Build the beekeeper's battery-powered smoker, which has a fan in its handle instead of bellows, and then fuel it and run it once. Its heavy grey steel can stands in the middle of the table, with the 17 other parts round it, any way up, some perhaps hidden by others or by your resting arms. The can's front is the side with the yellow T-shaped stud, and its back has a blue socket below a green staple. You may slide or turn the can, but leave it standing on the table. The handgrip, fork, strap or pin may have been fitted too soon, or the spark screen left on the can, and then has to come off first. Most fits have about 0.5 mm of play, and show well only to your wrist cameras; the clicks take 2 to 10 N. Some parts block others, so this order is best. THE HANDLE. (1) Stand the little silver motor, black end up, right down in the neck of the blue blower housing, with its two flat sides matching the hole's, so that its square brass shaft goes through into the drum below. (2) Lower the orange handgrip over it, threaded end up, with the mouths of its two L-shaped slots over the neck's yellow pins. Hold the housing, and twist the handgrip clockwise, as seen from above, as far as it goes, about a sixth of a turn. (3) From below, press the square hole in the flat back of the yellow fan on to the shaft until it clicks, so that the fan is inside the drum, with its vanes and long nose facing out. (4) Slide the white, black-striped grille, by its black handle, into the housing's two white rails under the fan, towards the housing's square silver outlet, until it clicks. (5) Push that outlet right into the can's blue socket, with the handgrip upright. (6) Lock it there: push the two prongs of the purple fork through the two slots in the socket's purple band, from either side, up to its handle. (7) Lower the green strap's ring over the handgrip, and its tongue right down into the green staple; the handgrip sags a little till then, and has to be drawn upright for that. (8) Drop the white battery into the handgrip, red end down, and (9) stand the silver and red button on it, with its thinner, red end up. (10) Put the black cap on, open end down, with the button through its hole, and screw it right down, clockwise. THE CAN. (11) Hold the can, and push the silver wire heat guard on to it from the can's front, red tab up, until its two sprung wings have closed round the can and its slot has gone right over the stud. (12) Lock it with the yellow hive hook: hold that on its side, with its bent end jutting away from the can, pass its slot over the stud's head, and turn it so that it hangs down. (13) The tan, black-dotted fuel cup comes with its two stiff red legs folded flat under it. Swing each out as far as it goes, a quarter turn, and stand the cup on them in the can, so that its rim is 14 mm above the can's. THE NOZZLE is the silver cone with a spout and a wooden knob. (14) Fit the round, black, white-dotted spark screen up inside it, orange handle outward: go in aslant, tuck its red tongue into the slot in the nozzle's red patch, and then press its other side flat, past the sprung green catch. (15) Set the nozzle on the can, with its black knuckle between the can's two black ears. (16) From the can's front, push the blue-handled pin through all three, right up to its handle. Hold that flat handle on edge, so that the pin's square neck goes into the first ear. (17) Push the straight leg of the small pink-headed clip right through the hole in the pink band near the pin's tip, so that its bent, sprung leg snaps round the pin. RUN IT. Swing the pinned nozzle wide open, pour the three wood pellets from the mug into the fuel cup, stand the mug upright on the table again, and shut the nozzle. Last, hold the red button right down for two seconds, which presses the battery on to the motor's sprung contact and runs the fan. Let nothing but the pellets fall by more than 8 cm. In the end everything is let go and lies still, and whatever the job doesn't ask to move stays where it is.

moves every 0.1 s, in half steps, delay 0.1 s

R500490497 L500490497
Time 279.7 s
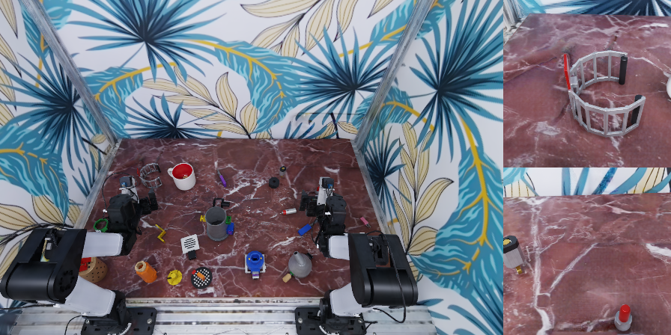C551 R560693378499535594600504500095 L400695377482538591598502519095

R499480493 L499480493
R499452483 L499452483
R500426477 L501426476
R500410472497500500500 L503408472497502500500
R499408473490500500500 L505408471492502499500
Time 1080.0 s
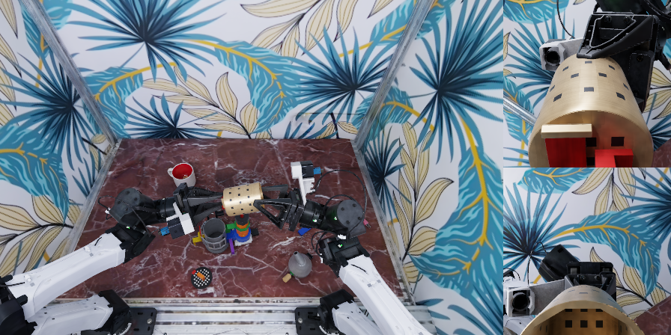C551 R503622328404481522508556582065 L486628329598482510521580443020

L500498500500500500490
L499500498500502500491
L499500498500502500493
L500502497500502500495
L502502496500502500495
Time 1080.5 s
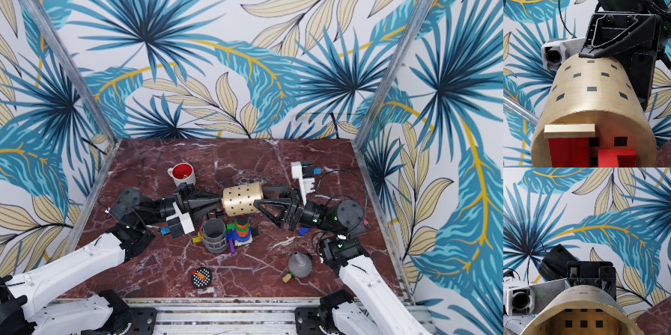C551 R503622328404481522508556582065 L486627329598482510521580443009

L502502496500502500495
L500502497500502500504
hold
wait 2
L497502497497494505500
L493502498496486511500
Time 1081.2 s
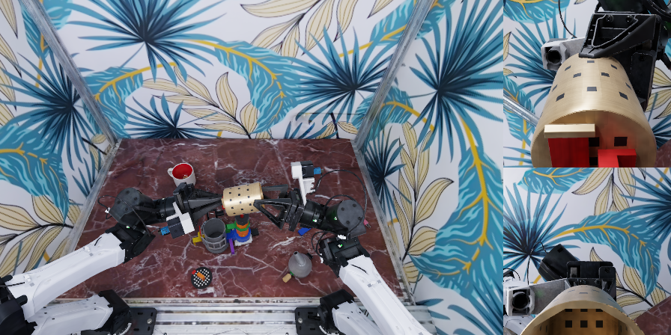C551 R503622328404481522508556582065 L486627329598482511521580443009

L489502499493476516500
L489502499491472518500
L487502500492472519500
L487502500492472519500
L487500500492472519500
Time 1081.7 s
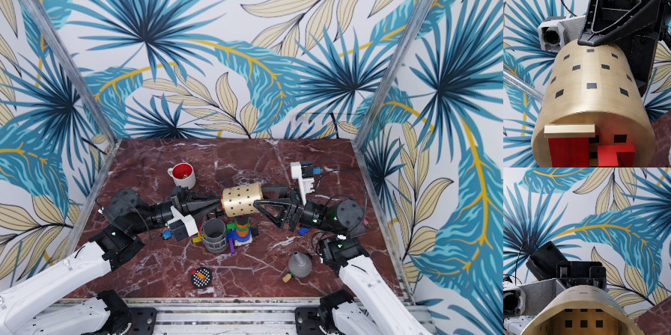C551 R503622328404481521507557582065 L484628328597492525522579443009

L486500499492470519500
L486500499492470519500
L485500497492470519500
L486498496492470519500
L486498496492470519500
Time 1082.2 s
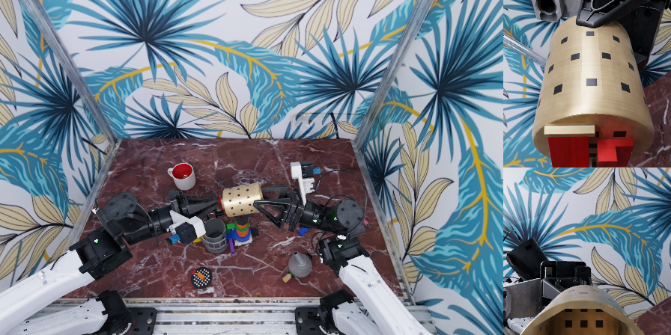C551 R503622328404481521507557582065 L483628327591505542522579443009

L485496494492470519500
L485496494494472518500
L487496493494472518500
L487494493493472516500
R501502504 L487494493491472518500
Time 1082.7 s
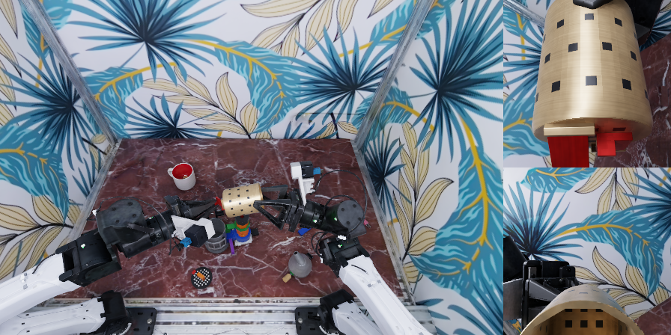C551 R503622327404481521506556583065 L481627326580518557523579444009

R501502504 L487494493491472518500
R501502504 L488494492491472518500
R501502504 L488492489493474516500
R501504504 L490492488493474516500
R499504506 L490492488491474515500
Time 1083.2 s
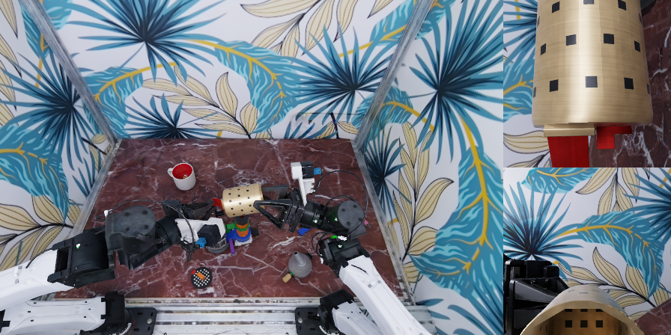C551 R503621327404480521506556583065 L480626324565531570523580444009

R499504506 L490492488491474515500
R499506506 L491492486491474515500
R499506506 L494492487491474515500
R499506506 L494490487491474515500
R498508507 L496492485491476515500
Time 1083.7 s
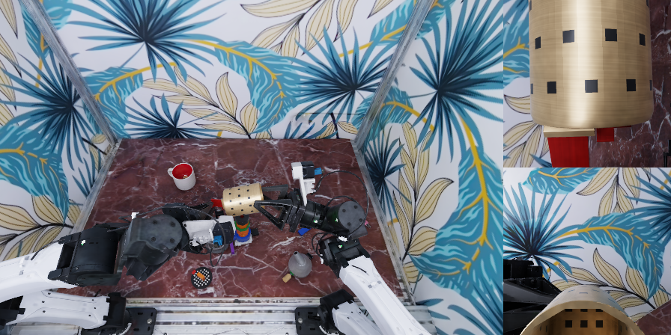C551 R503621327404480521506555583065 L479625323548540578523580445009

R498510507 L496492483490476513500
R497510505 L497496484492484506500
R498510504 L497500487496492501500
R497510503 L498502488
R497508505 L500498490
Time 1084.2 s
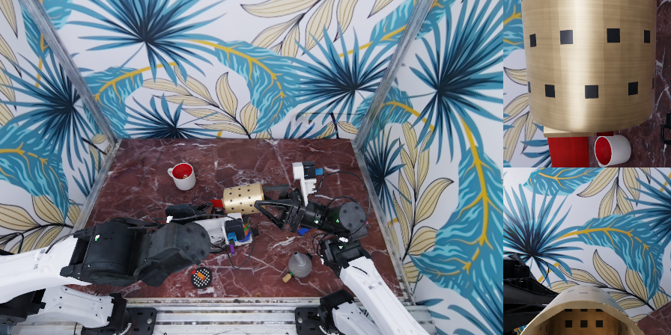C551 R503621327404479521507555583065 L479624322532547582522581445009

R498508507 L500498490
R498508507 L500498490
R498506504 L500496490
R498506504 L501496492
R498506504 L501496492
